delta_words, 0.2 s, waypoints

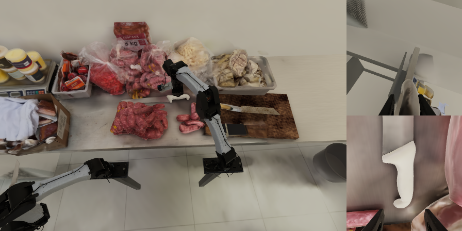R 24 824 635, 7 98 20, -7 -19 98, 53. L -825 951 10, -87 20 46, -30 -94 -16, 30. Camera 915, -1 87 49, 100 1 0

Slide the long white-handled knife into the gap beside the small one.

R open 1 L right 3 down 17 away 7 tipaway 1 cw 1 close 30
